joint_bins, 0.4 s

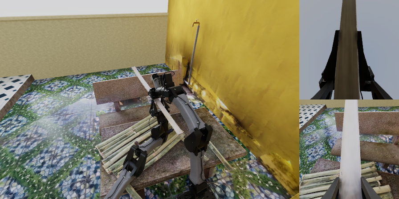R joints 9 108 131 -53 -8 2, 505 -155 398, 83 27 -49, 25 -96 -11, 33. L joints -53 160 143 88 -30 -116, 424 -167 391, 57 6 82, -24 96 10, 63. Camera -226 77 901, 78 -23 -59, -29 -96 0

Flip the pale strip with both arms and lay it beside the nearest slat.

128 133 140 121 128 128 0 129 139 145 122 129 126 175
